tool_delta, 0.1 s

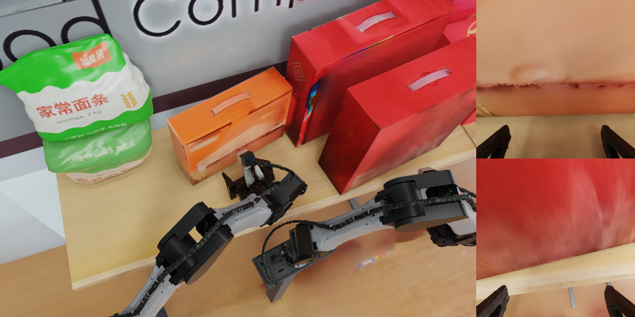R 461 998 441, -20 35 92, 98 1 21, 93. L 5 1002 489, -49 35 80, 86 2 51, 93. Camera 1046, 0 89 46, 100 0 0

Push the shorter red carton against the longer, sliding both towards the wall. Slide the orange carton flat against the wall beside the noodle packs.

R502500500500501500500 L500500500500500500500
